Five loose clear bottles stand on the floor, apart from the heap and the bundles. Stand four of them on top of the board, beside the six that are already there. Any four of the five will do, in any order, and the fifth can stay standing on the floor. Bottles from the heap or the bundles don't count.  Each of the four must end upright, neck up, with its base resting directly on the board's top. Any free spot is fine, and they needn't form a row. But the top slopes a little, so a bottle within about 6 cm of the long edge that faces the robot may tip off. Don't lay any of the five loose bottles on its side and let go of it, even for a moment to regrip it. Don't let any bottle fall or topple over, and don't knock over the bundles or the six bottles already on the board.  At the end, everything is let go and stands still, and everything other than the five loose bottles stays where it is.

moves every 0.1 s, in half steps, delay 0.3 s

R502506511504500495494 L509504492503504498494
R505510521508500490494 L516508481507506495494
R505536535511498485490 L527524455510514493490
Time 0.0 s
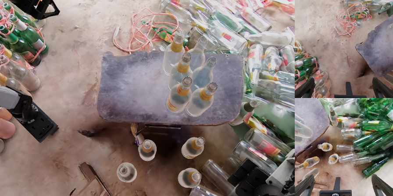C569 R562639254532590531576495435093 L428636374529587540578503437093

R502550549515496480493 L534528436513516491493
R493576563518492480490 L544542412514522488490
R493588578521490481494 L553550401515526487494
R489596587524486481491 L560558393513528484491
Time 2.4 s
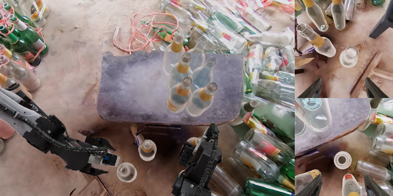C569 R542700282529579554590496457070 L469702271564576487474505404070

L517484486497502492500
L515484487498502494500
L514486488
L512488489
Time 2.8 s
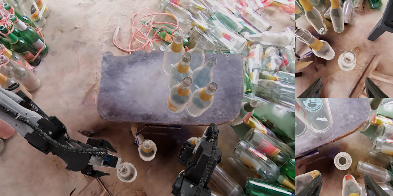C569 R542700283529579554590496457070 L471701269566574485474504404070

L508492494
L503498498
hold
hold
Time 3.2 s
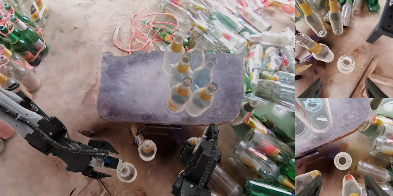C569 R542700283529579554590496457070 L472699268567572484473504404070

hold
R503510512503502498500 L513504491497498495500
R509518523508502497500 L528508481493498490500
R514546539509502496493 L546536471492500491493
R521562551511502495493 L561556465492500491493
R521566551508502494493 L560564474493502493492
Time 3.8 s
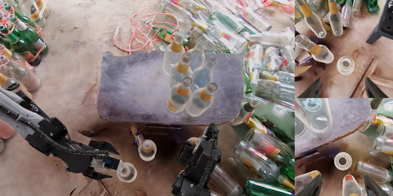C569 R542702283528579554590497457070 L473700267568572484473504404070

R522552550510502493500 L550562480494502495500
R524526546512502492494 L538540491492502496494
R524512542512502492500 L532528493493500497500
R519500535512500492500 L521516495493502497500
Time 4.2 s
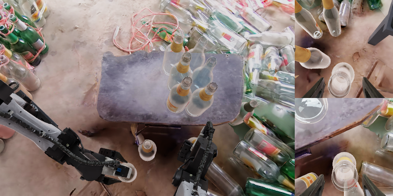C569 R543716286527582551590498457061 L479712263567572484472505404060

R520492532510500493500 L513512498
R516486528508500494474 L506508501497500499474
R514486524507500495474 L501506502498500501474
R512486518505502494472 L499506503499500503472
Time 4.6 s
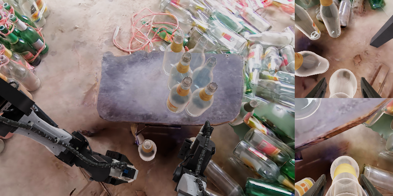C569 R544722289527581552590497457057 L484718262568571483472504404056

R511486519507500495480 L499506503498500504483
R510486518505500497481 L499506503498500504484
R511486519505500497482 L499506503498500504485
R510488518505500497490 L499506503499500503485
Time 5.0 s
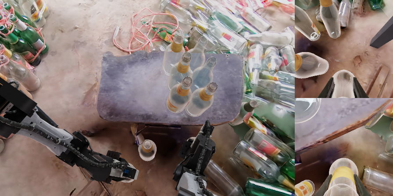C569 R545722290528580553590497457035 L484718262569570483472504404031

R512480521508500494490 L504496499497500499490
R512474521510500493490 L507488495495500496490
R514448527514500493490 L510460493494500495490
R517420532516500491490 L513430491492500491490
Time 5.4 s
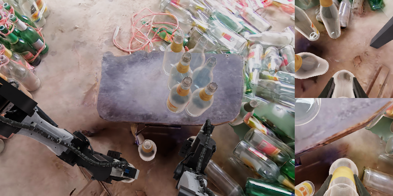C569 R545722291528580553590497457034 L484718262569571482472503404031

R510392522513500494490 L503398501495498493490
R504370509510498493490 L495364511495496493490
R496366498507494495490 L494324526495488489490
R487376487500492500490 L492306542497478488490
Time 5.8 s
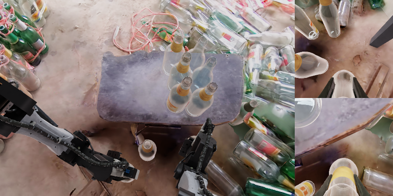C569 R545721291528581552590497457034 L484718262568572482472503404031

R486422483495492503490 L486322553498474489490
R489458481492496503490 L477352562501474494490
R493484486495496503490 L472414548504482499490
R497484492 L472458529506492505490
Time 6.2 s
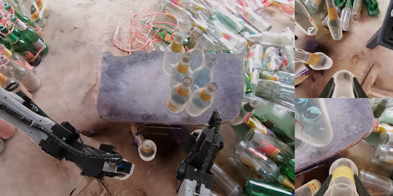C569 R546701292529578556590496458034 L481696265568572484474502403031

R503474505506498498490 L483476514504496502490
R505466514511498495490 L496468505499496496490
R505464518513498494490 L511456498494496487490
R507464517513498494490 L515450494491496484490
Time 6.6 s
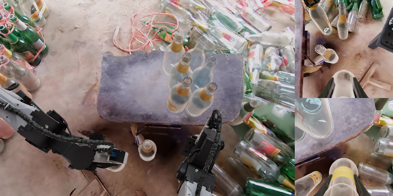C569 R544701288526583550591496459034 L476686271565575490480505402031

R509466516511498495490 L519448492492496481490
R507470514511498495490 L518448490492496481490
R503478512508498497490 L518450495492496481490
R500490507 L517456496493496483490
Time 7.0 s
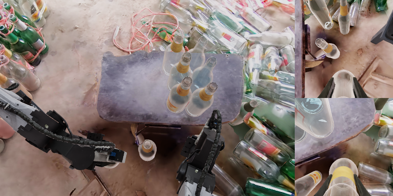C569 R544700288526582551591496459034 L474688273562578492480506402031

R501498504 L514470495495498489490
R501498504 L509486496498498494490
L503498498
R502498503 L499504498
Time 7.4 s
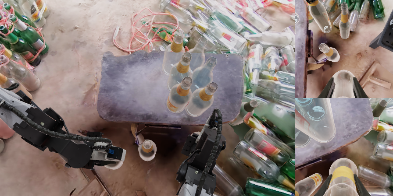C569 R544697290527580554591496460034 L476683272567574491482505402031

L499506498
L500506500
L500506500
L500506500
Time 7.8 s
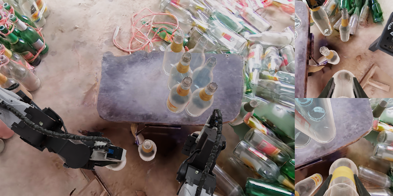C569 R544697290527580554591496460034 L477681272569572491483504402031

L498506501
L498506501
L498506501
L498506501
R493490490495496503490 L493494515503498505490
R486478483492490506490 L485484527505494507490
R482440466490486507490 L471452554507490510490
R477410453488482508490 L460418573507484510490
R472376449490482507490 L457384593503482505490
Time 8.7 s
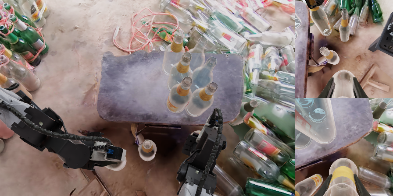C569 R544696290526580555592497461034 L477681272569572491483504402031

R466362451490482507490 L454372599503484505490
R447374466488486508490 L459388610503488508490
R434394478487492509490 L466406613504494509490
R407434503486498507490 L477442625505498511490
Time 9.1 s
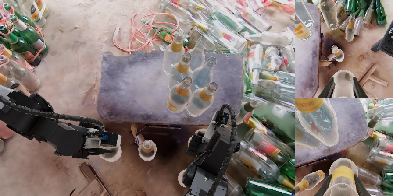C569 R544677288524578558594496466034 L474667281569572496490504401031

R389460525486500507490 L486464631507500510490
R375484547488502508490 L497488638507500510490
R375494559492504506490 L511498636505502507490
R386500581499504503490 L520500635504504502490
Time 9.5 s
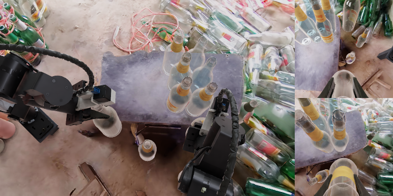C569 R535653291520575563596496474034 L474649302571570505503504400031

R395500601508504502490 L528502636504504499490
R428514625509504499490 L530500635504504495490
R450520643511504498490 L531494634506502491490
R477524640511504498490 L530492618505502489490
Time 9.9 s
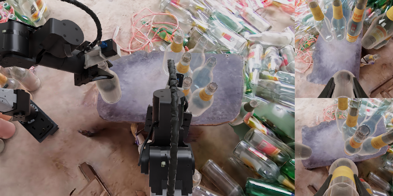C569 R510651304511577563599499484034 L475650330567573516515508401031

R489524626511502498490 L530492601504504488490
R495536581508502497490 L522514560500508490490
R500548549503502498490 L516534530497508492490
R502554518 L510544500495510493490
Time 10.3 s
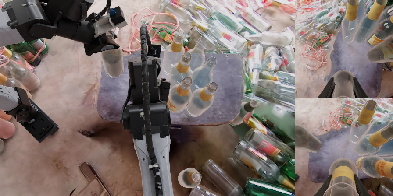C569 R501656325509576564599500486034 L477653355564573524525510404031

R503566505 L507556488495512496490
R502568496495500496490 L503550486493510497490
R502562492493500497490 L501536487495510496490
R501540494495500496514 L497532485493508500514
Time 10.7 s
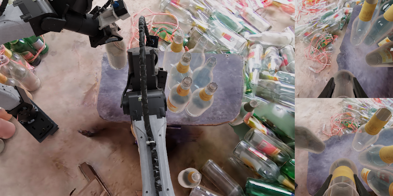C569 R500662334508574566599501487034 L478658362564572526526511404031

R502536492495502496508 L490532482491508504511
R501538487491502497530 L486536480490508507532
R504550473483502497521 L481542476488508511524
R505546451475500495517 L463528467486510515517
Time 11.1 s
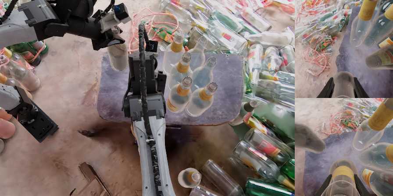C569 R500666334508574566599500487036 L480660363567570526526511404032

R501536431472500495500 L448510460484510516505
R506526403472492495500 L418504447484512519500
R513516382475484495500 L395502439482514520500
R533538356479472495500 L390524418481518525500
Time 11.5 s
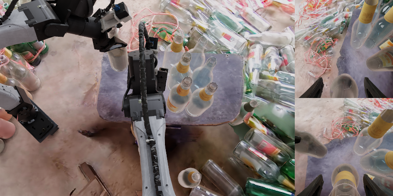C569 R500663336508570571599501487068 L480659363568568527525512404067

R549566345483464492500 L395554400479522529500
R567606340482460491500 L426596378479528536500
R568622349482454491500 L451620369481528542500
R569630356483452492500 L500632355481538542500
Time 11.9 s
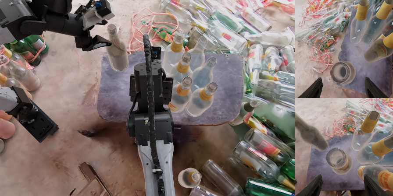C569 R504657323504569573600500494069 L469651359569567527524515404069

R564632359484450494500 L528638357481538540500
R548634351484450499500 L544640359483540539500
R531632343488450503500 L550640361486540536500
R515626337493456507500 L555622365490542531500
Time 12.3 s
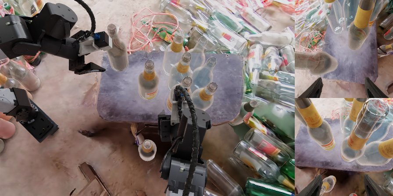C569 R522668301499569572600494507069 L468661339565575514504515401069

R499622336497460514500 L561608366494544526500
R482612350500468522500 L555604372496544527500
R470602368502472528500 L553598376501546526500
R456584397503478532500 L538590396503540525500
